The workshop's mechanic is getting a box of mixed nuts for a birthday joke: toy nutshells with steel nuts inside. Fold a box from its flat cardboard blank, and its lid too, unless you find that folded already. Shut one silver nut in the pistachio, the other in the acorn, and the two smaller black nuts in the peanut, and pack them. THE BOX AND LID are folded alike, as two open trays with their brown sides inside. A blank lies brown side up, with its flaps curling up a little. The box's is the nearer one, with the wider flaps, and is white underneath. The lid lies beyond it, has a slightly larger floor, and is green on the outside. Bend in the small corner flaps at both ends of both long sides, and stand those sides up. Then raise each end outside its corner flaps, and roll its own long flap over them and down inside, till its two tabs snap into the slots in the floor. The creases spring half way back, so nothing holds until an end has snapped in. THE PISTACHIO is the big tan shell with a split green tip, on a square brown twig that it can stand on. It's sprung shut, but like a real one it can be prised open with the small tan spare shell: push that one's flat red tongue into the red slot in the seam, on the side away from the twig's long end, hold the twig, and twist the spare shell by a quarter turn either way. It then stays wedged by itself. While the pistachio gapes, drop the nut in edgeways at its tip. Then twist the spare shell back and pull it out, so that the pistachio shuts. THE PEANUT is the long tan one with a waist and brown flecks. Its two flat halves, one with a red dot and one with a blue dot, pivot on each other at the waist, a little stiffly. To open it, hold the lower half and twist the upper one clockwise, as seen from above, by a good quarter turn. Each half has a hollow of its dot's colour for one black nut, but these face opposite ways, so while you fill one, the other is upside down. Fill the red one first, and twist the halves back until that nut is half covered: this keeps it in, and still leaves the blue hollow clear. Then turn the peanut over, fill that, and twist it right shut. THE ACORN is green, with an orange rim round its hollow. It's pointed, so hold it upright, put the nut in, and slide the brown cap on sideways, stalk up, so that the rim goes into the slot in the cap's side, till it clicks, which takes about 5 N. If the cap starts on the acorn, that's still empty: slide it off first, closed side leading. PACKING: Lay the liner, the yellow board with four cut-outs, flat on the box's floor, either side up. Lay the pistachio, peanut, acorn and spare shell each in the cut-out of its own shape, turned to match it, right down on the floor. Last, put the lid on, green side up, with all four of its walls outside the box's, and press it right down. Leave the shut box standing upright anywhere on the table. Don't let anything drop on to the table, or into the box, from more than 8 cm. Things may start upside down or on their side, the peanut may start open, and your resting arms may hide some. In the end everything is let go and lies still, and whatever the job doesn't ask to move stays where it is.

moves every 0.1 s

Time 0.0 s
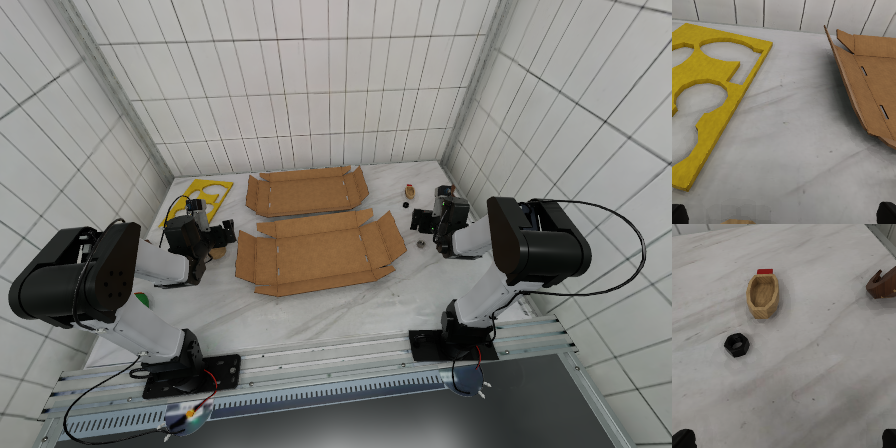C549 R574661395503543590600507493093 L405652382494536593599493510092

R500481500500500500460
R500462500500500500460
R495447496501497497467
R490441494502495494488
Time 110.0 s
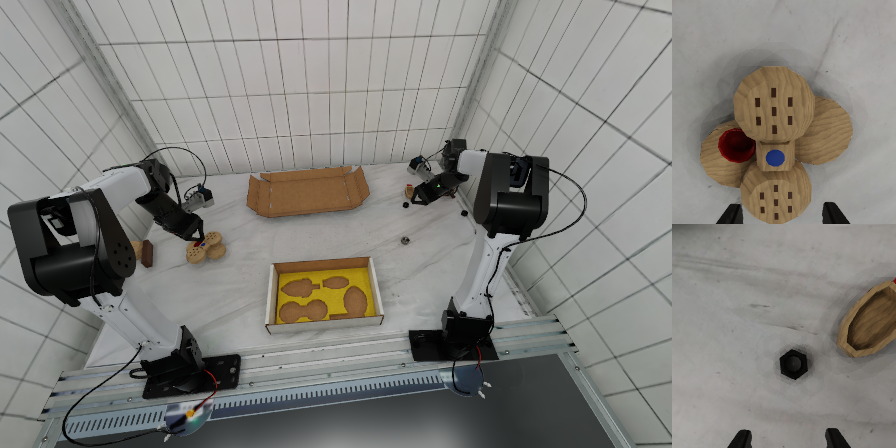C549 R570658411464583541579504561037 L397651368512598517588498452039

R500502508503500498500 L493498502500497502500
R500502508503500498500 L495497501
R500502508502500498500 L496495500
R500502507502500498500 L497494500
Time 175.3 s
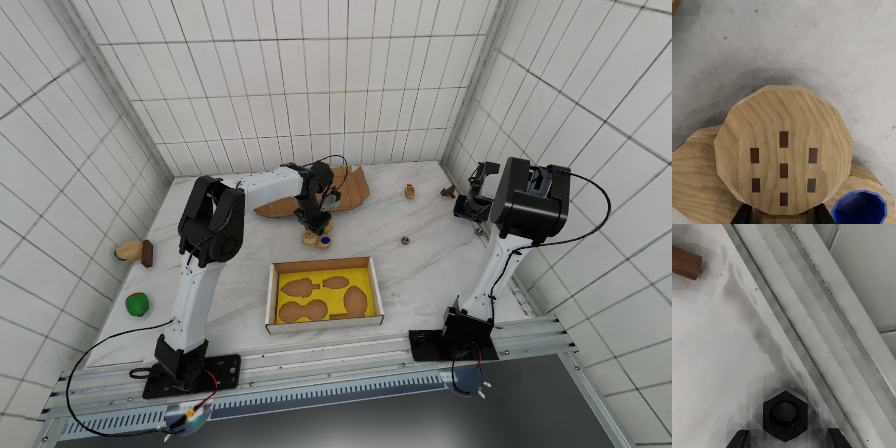C549 R611672404523585547591500458038 L483665386514598514573500431028

R505497513504500499500 L499503498
R504497510 L499503498
R502497507 L499503498
R502497506 L499503498
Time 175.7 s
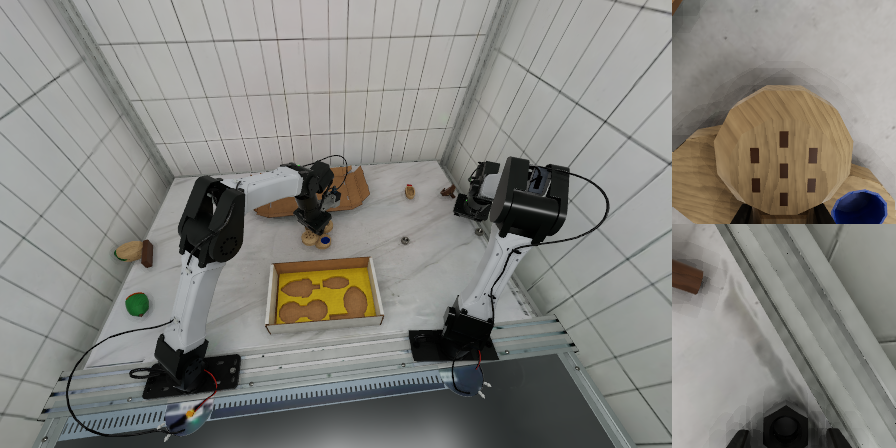C549 R611672405523584548591500458038 L483665386514598514573500431028

R502497506 L499503498
R502497506 L499503498
R502497506 L499503498
R502497506 L499503498
R502497506 L499502498
R502497506 L499502498
R501497505 L498503498
R501497504 L499503498
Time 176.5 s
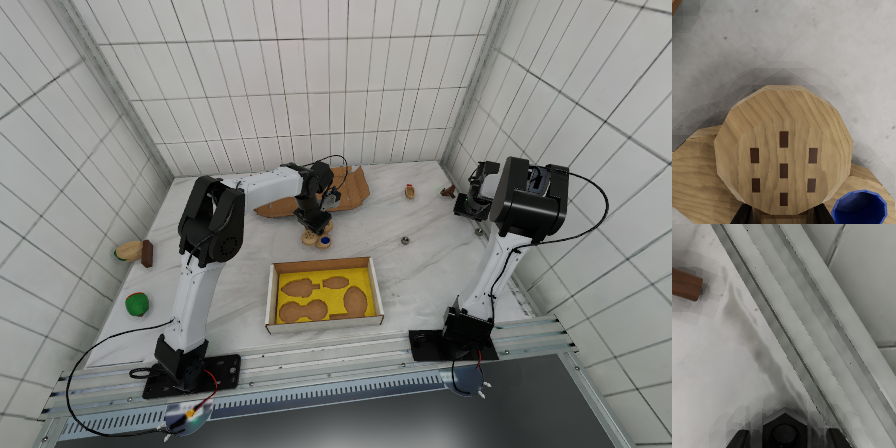C549 R611672406523584549591500457038 L483665386514598514573500431028

R500498503 L499502498
R500498503 L499503498
R500497503 L499502498
R500497503 L499503498
R500497503 L499502498
R500498503 L499502498
R500498503 L499503498
R500497503 L499503498
R500497502 L498503498
R500498502 L499502498
R500497502 L499503498
R500497503 L499502498
R500497502 L499503498
R500497502 L499502498
R500497502 L499502498
R500498502 L499502498
R500498502 L499503498
R500498502 L499502498
R500497502 L499502498
R500498502 L499503498
R500498502 L499502498
R500498502 L499502498
R500498502 L499503498
R500498502 L499502498
R500498502 L499502498
R500498502501500500494 L499502498
R500498502501500500494 L498503498
R500498502500500500488 L498503498
R500498502500500500488 L499502498
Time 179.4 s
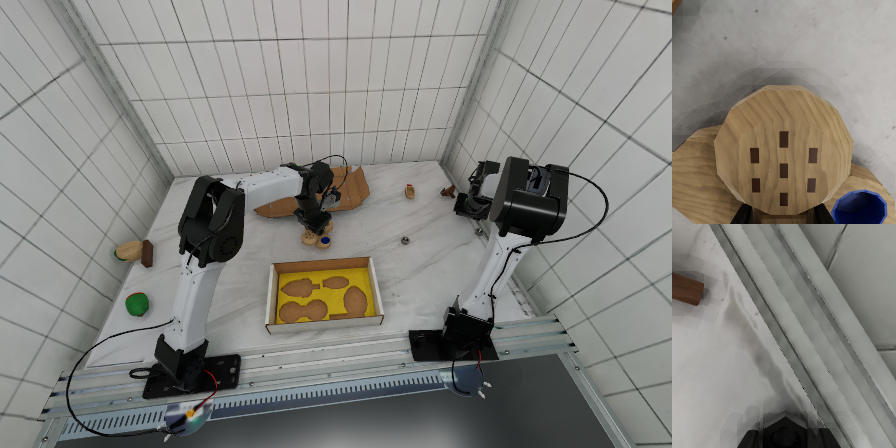C549 R612671407523584550591500457026 L483665386514598514573500431028

R499499501500500500488 L499503498
R499500499500500500488 L499502498
R498501498499500500489 L499502498
R498501498499500500494 L499503498
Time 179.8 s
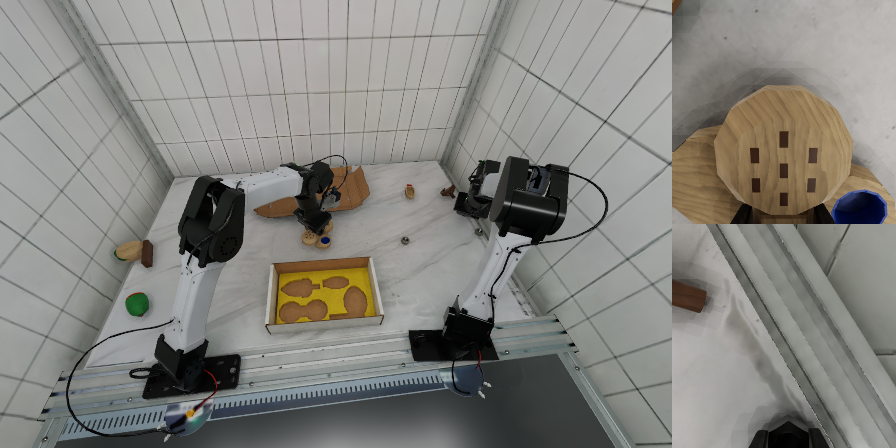C549 R612671407524583550591500457020 L483665386514598514573500431028

R498501498499500500494 L499502498
R498501498499500501494 L499503498
R498501498499500500504 L499502498
R498501498 L499502498
R499501498 L499503498
R499501498 L499503498
R498501498 L499502498
R498501498 L498503498
R499501498 L499503498
R498501498 L499502498
R498501498 L499502498
R498501498 L499503498
R498501498 L498503498
R498501498 L499502498
R499489498 L499501499499500500518
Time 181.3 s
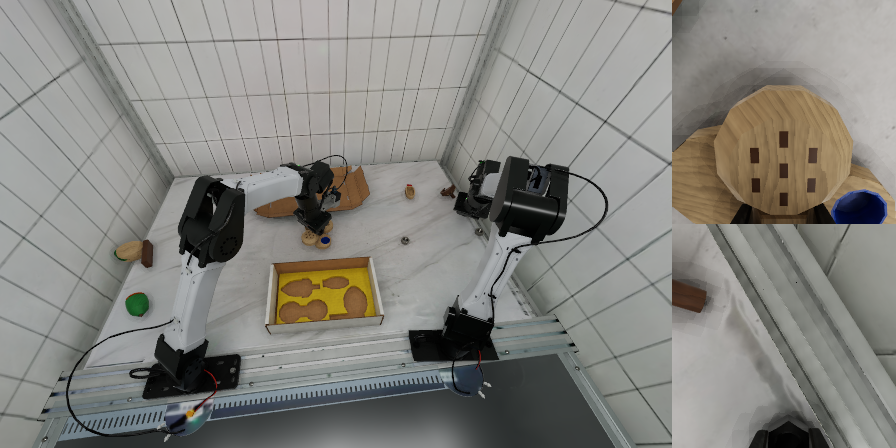C549 R612671407524583550591500457020 L483665386514598514573500431029

R499477498 L500500500499500500518
R495463497499499500500 L500499501499500500513
R491450497501497500500 L502496503
R493454497502497499500 L502496503
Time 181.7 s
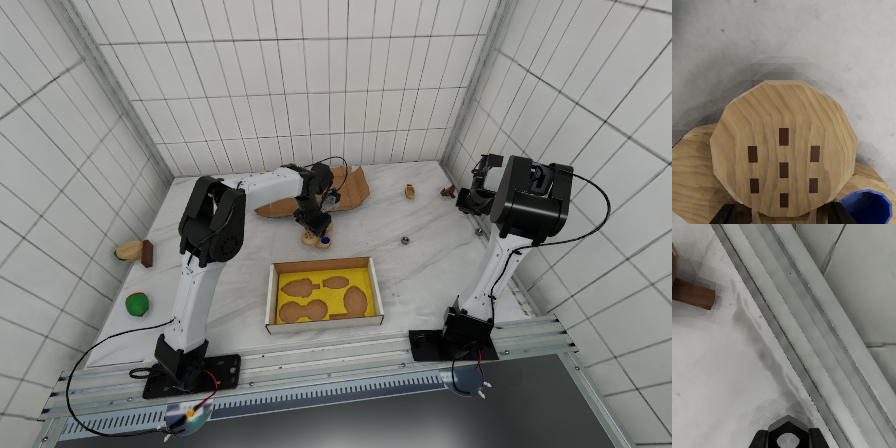C549 R612665406523585548591500457020 L483666386513598513573500431044

R485453496502494499500 L502496502
R478456494500492499500 L502496502
R473455492499490500500 L502496502
R469451492500488499500 L501489501
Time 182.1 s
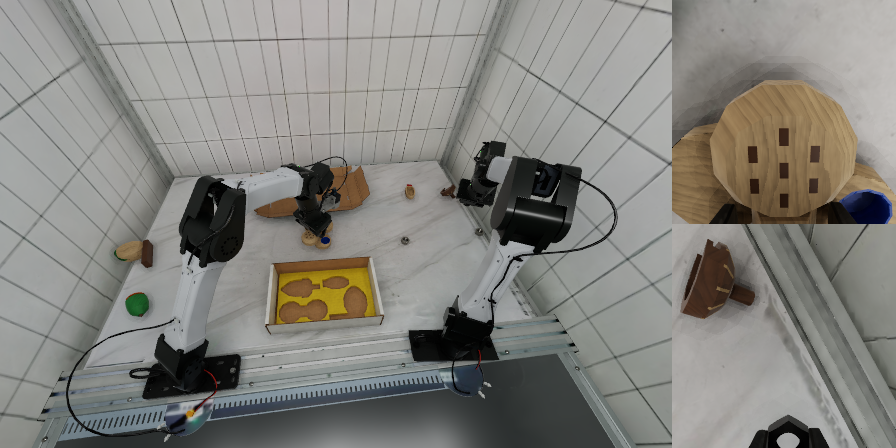C549 R607654405521585548593499463020 L483666386513598513573500431044

R467450491501487499500 L500482500
R465454489500486499500 L499477500
R461460487499484500500 L500469502
R459464485499483500500 L501462503503500497500
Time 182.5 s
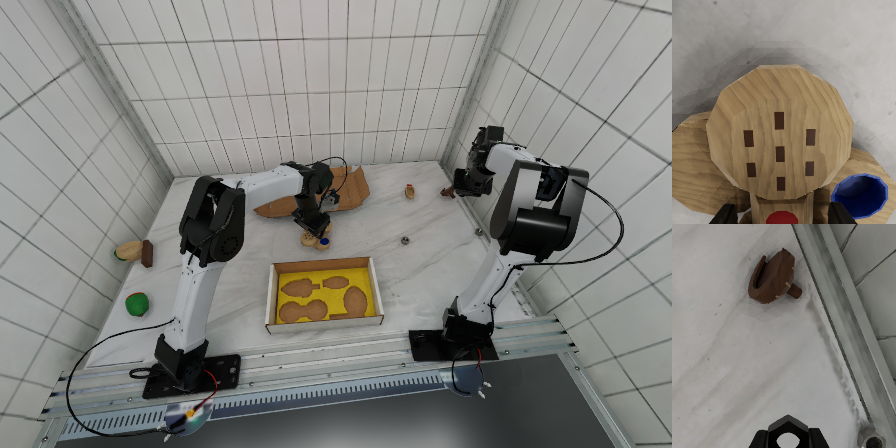C549 R598643403515585550597498475020 L481664383510599509572499431044

R458467484499483500500 L501457505505500497500
R455469483499482499500 L501453506506500496500
R455470484499481499500 L501450506506500496500
R455472484499481499500 L502447506507499495500
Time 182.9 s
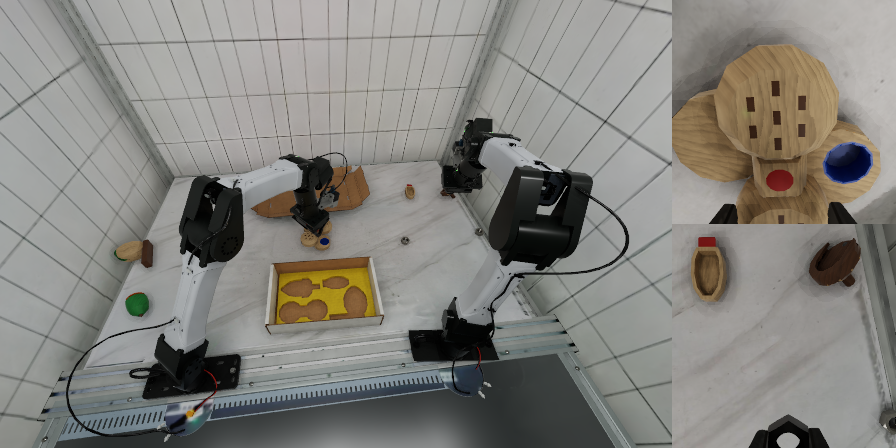C549 R585637399507587549600497491020 L480659382508599506572498431044

R455474483500481500500 L496448504508498494500
R454476482500481500500 L488452500509496494500
R455477482500482500500 L484453497509496493500
R455480482500481500500 L476457496511493493500
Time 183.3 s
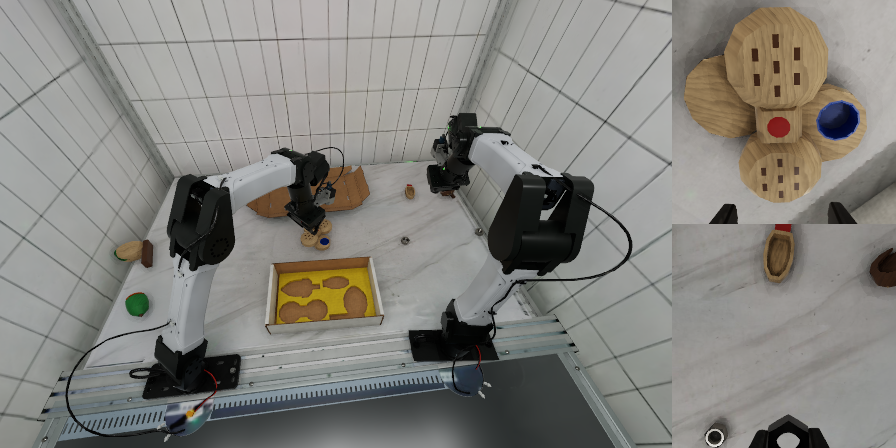C549 R572633395499588548599496510020 L477653378508599506573498431044

R455481482500481500500 L470461498512491492500
R461483484500484500500 L472466500513491492500
R461483484500484500500 L472467503514490491500
R461484484501484500500 L472468505516489491500
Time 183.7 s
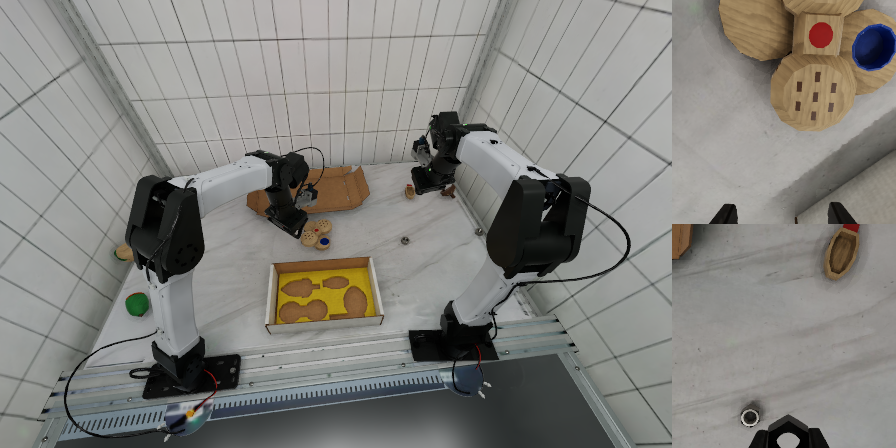C549 R560632391492589544597496526020 L464651372508599508577498437044

R463485484501484500500 L471470504516489491500
R460486483501483501500 L470470505516488491500
R459487483500482501500 L469470505517488491500
R458487483500482501500 L470471505516488491500
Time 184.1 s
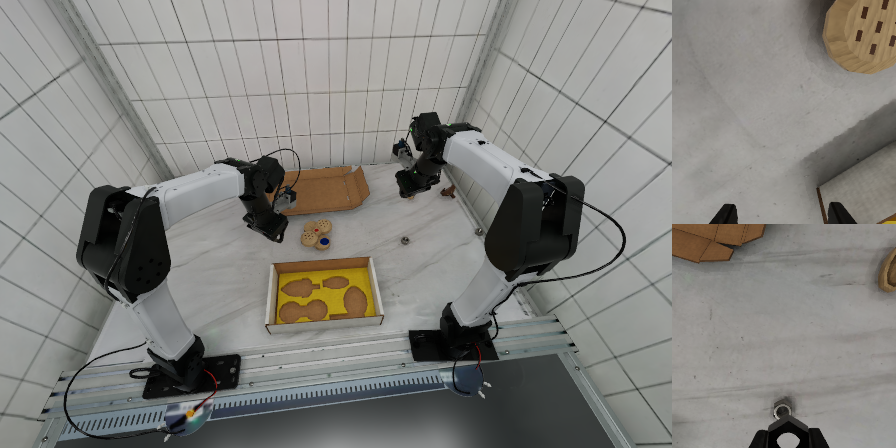C549 R549631388486590541591496542020 L452649367509599513583499445044

R456489483500482501500 L471471505516489492500
R456494483500482501500 L472472506516489492500
R458498483499482501500 L475473506515490493500
R458502484498482500500 L477474506515492493500
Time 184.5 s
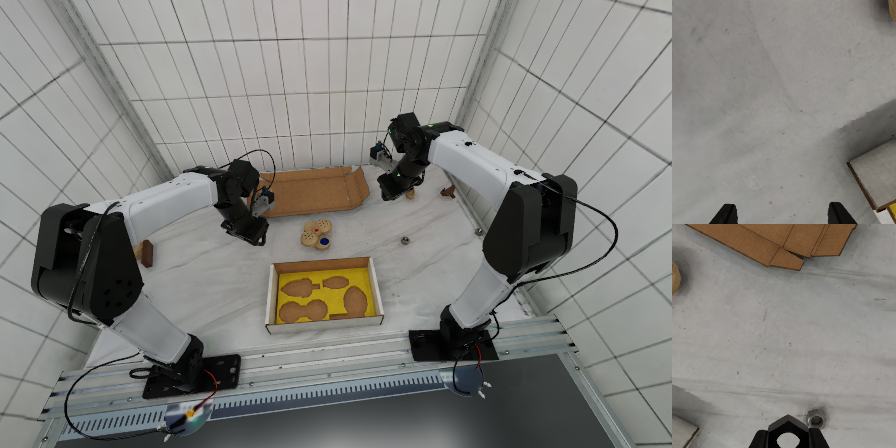C549 R536630384479590538582495557020 L440648363509598519589500454044

R458506485497482500500 L480474507514493493500
R458507485497482500500 L482476507514494494500
R458510484497482500500 L486476508514495494500
R458511485498482501500 L489477508514496494500
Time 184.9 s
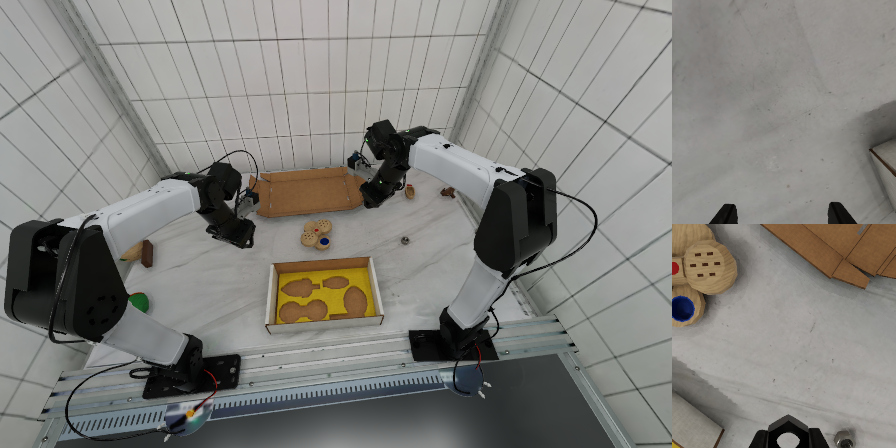C549 R524634379475592530571496571020 L433647360509597522592500461044

R458511486498483501500 L491476509513497495500
R459516488499484502500 L492476510513498495500
R460519490499484502500 L494477511513498495500
R462521491499485502500 L495478510512498495500
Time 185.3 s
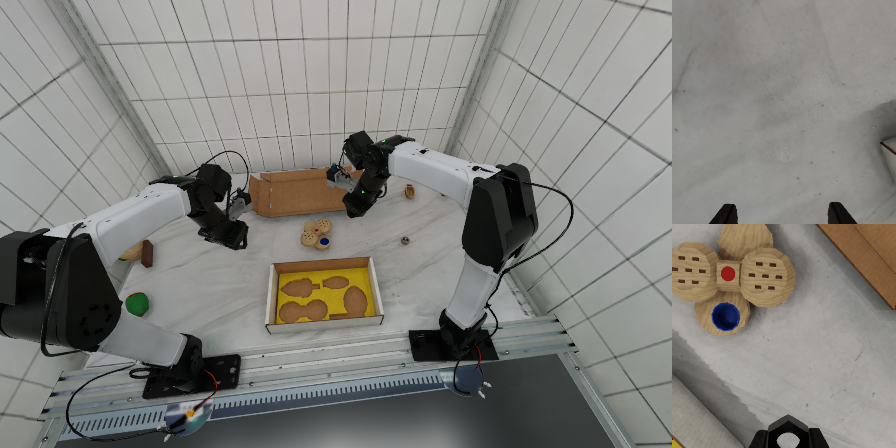C549 R512639376471593524559498581020 L429646358510597524593500463044

R466529490499486502500 L497478512512499496500
R469534490498487501500 L499478513512499496500
R473535490498488501500 L500478513512499496500
R479526493499490502500 L501478513512499496500
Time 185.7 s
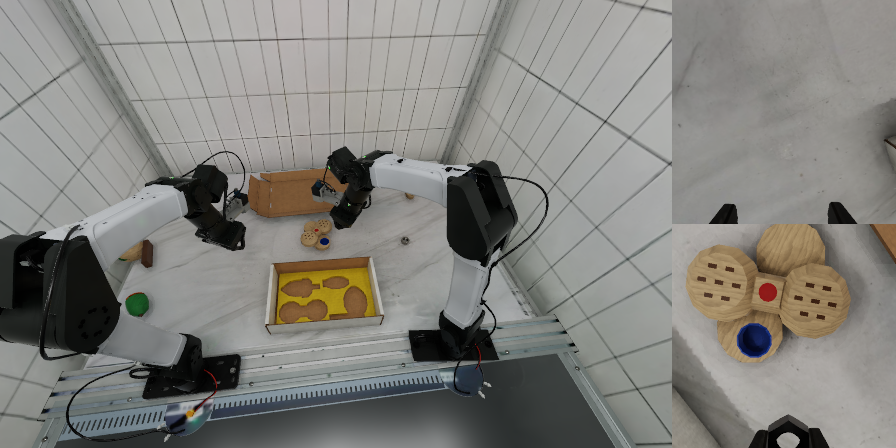C549 R504649374469593519550499587020 L428646358510597524593499464044

R483522494500492502500 L501478513512499496500
R486519495500494502500 L502478513512500497500
R486519496500495502500 L502478513512500497500
R488520495499495501500 L502478514512500497500
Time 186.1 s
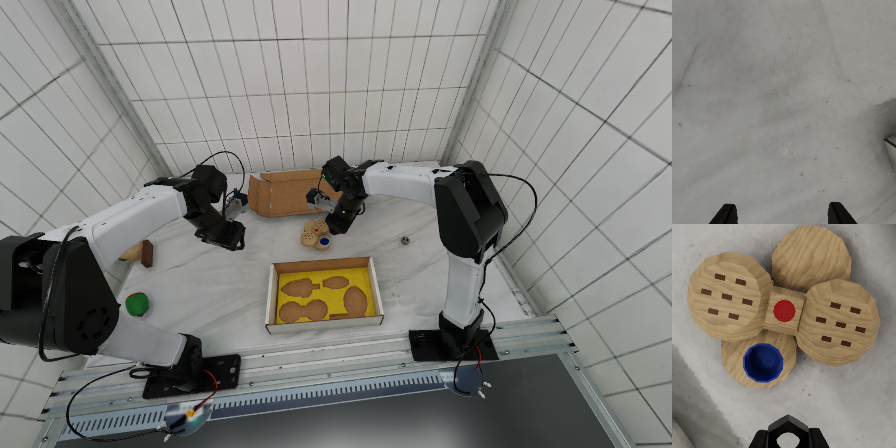C549 R500655374468593518546499589020 L428646358510596524593499464044

R491517494498495501500 L502478514512500497500
R492513495499496502500 L502478514512500497500
R493512494499496502500 L502478514512499497500
R493512493498496501500 L502478514512499497500
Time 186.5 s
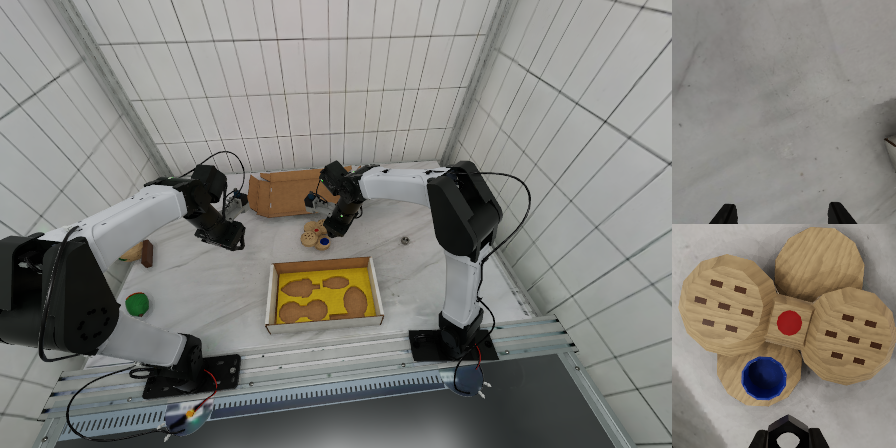C549 R499658375467593518545498589020 L428646358510596524593499464044

R492513493498496501500 L502478514512499497500
R493513492498496501500 L502478514512499497500
R495509493498496501500 L502478514512499497500
R496506493498497501500 L502481512510499497500
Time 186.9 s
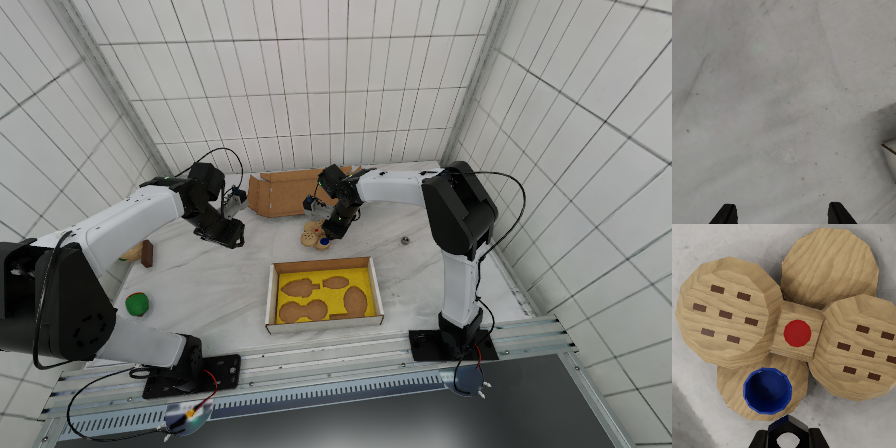C549 R498661375467593518544499590020 L428643359511595530593501464044

R497505493498497500500 L501487509507499497500
R497505493498497500500 L501494507504500498500
R497504493498497500500 L500496505
R498504493498497500500 L501497504
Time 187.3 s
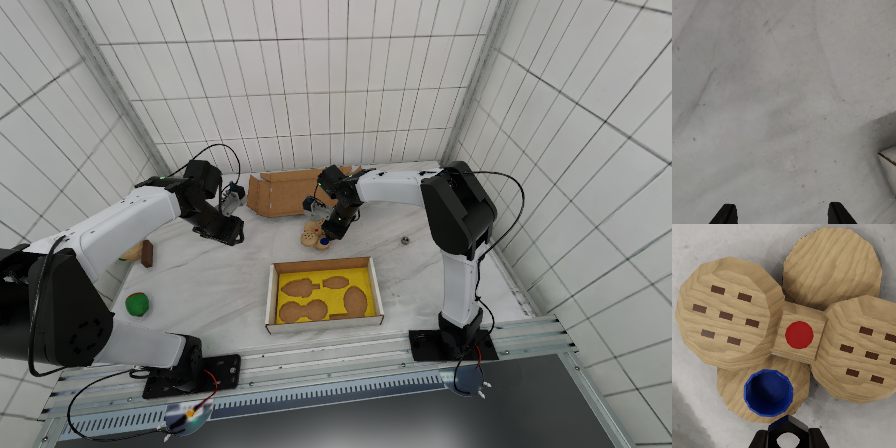C549 R498661374467593517544499590020 L428642361512594533593501464044

R498503493498497501500 L501497503
R498503493498497501500 L501497503
R498503493498497501500 L500497503
R498503493498497501500 L500497503
R498503493498498500500 L500497503
R498503494 L500497503
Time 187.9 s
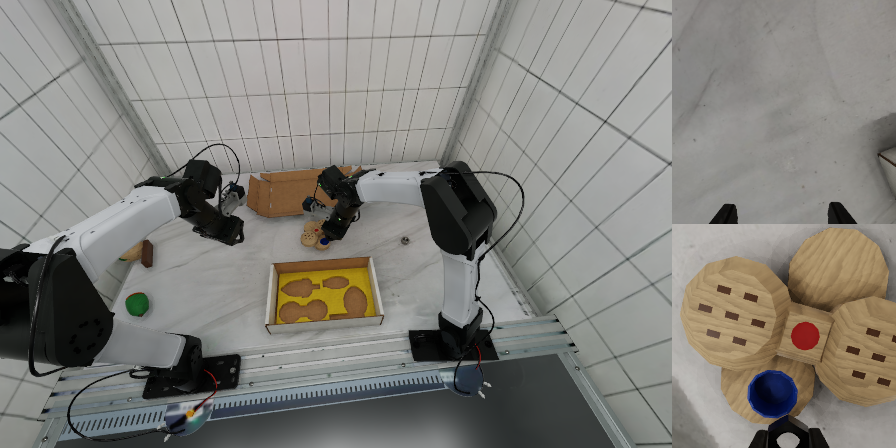C549 R497661374466593516543499590020 L428642361512593533593500464044

R499502495 L500497503
R500502496 L501497502
R500502497 L501497502
R500502497 L501498502
R500502497 L501498502
R500502497 L501498502
R500502497 L500498501
R500502497 L500498501
R500502497 L501498501
R501502497 L500498501
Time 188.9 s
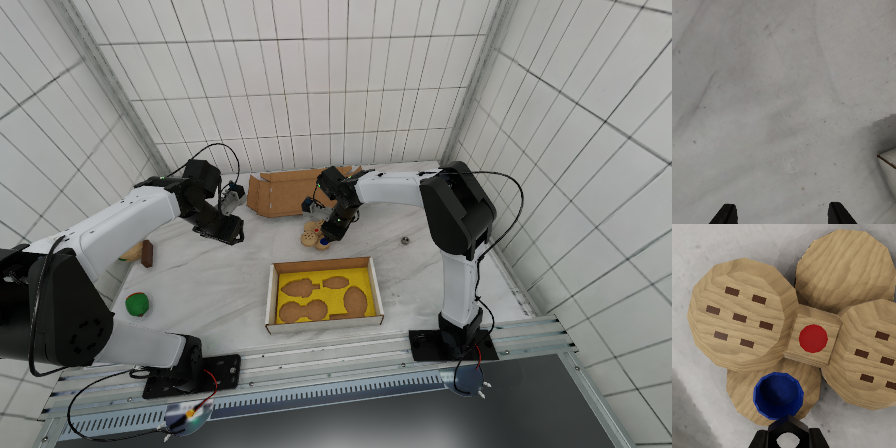C549 R497661373466593516542500591020 L428641361513593534593500464044

R501501498 L500498501
R502501498 L500498501
R502501499 L500498501
R502501499 L500498501
R501501499 L500498501
R502501499 L500498501
R502501499 L500498501
R502501499 L500498501
R502501499 L500498501
R502501499
R501501499
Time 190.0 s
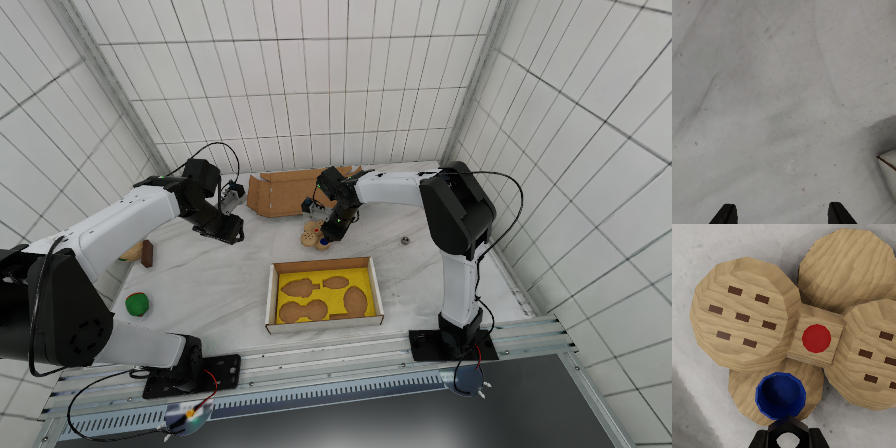C549 R497662373466593515542500591020 L429641361513593534593500464044

hold
R497501500
R493502501
R489502502
R487500504
R488497507
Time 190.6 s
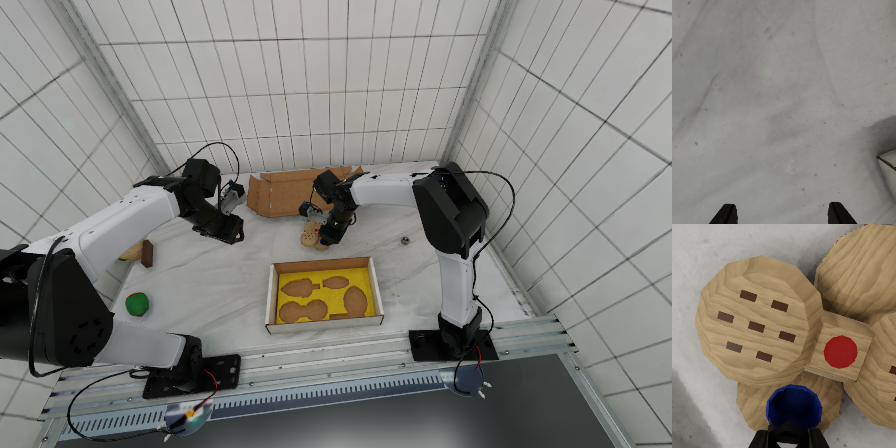C549 R495664372467594513540501592020 L429641361513593535593500464044

R491498507502501502500
R493499507502502502500
R492501507502502502500
R491502507503502504500
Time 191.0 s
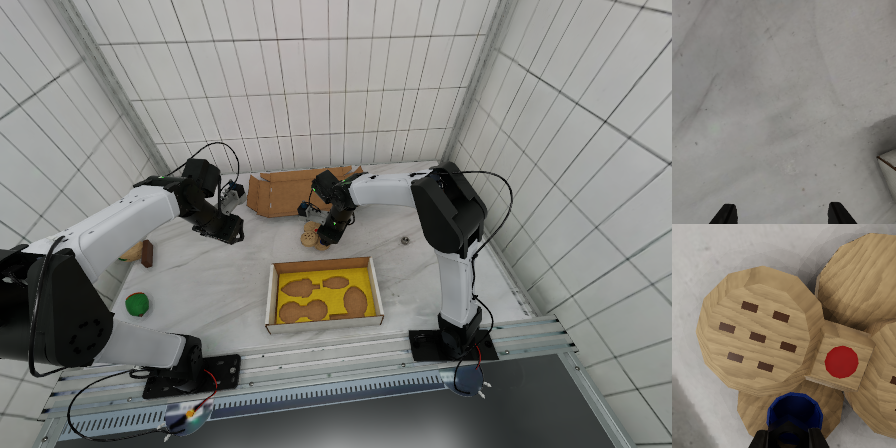C549 R494664372467593513540501591020 L429641361513593535593500464044

R490503508504501507500
R492504506505501510500
R495504504506501513500
R498503502506501514500
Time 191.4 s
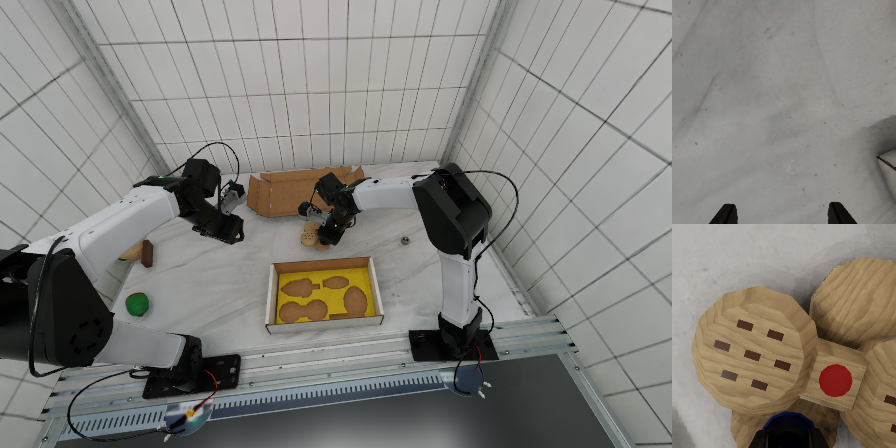C549 R493666374459589518541500591020 L429641361513593535593500464044

R498505502506501515500
R498505502504501511500
R498505502502501506500
R498505502
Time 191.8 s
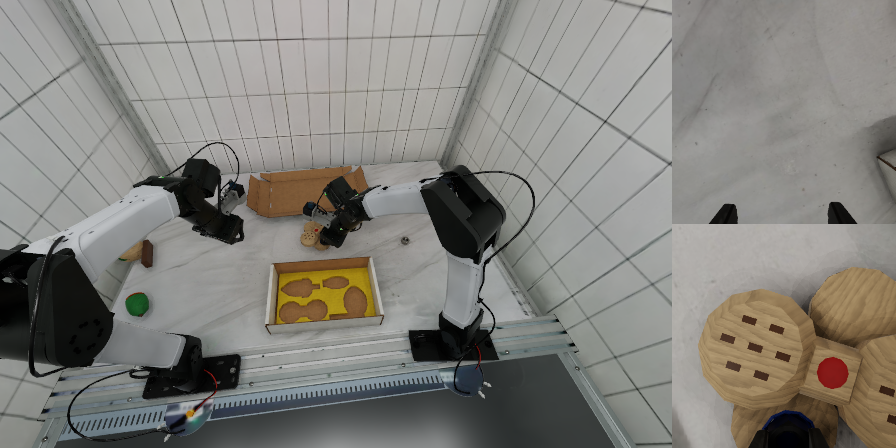C549 R493666374450584522540500591020 L429641361513593535593500464044

R499505501
R499505501
R499505501
R499505501
R499505501
R499505501
R499505501
R499505501
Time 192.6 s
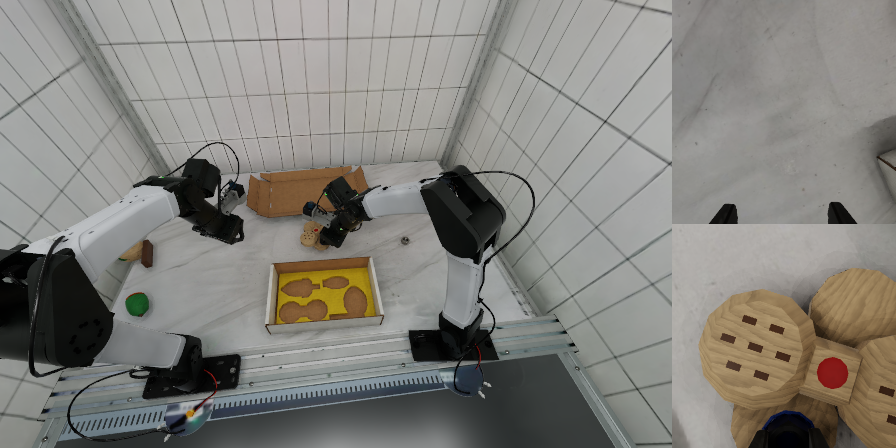C549 R492666374449583522541500591020 L429641361513593535593500464044

R500505501
R501505501
R501505501
R501505500
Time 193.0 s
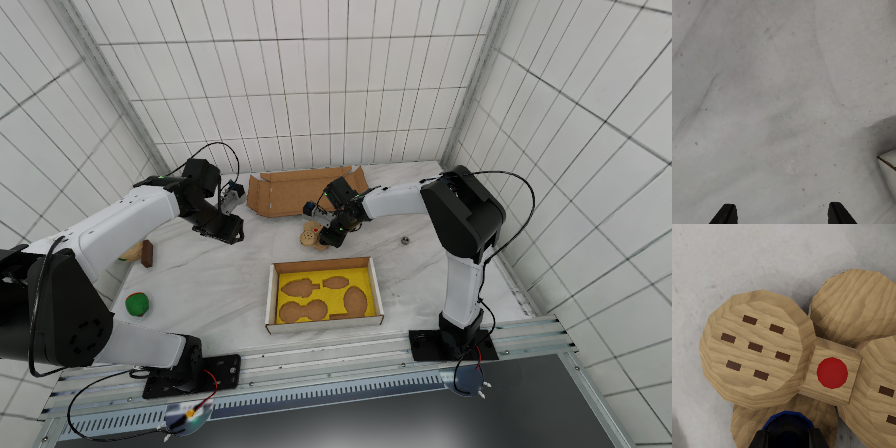C549 R492666374449583522541501591020 L429641361513593535593500464044

R501504500500501500514 L504486501
R500502500500501499508 L508472503499501501500
R501501499499501499505 L511461504498502501500
R502501498 L515464502496503501500
